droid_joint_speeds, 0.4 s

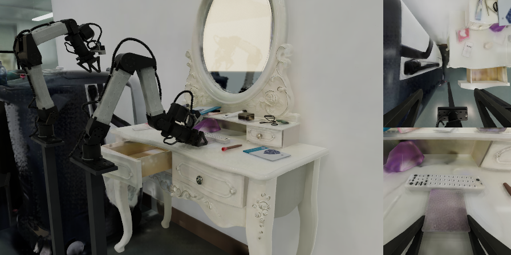R joints -16 117 39 50 -15 -8, 453 -313 12, 89 1 -45, 2 -100 1, 72. L joints 13 76 99 -83 7 10, 274 271 310, 50 -1 -87, 1 -100 2, 91. Camera -459 -1221 346, 68 71 -21, 72 -69 0

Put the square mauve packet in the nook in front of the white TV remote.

[0.07, 0.27, 0.56, -0.30, 0.05, 0.03, 0.34, 0.00, 0.00, 0.00, 0.00, 0.00, 0.00, 0.02]
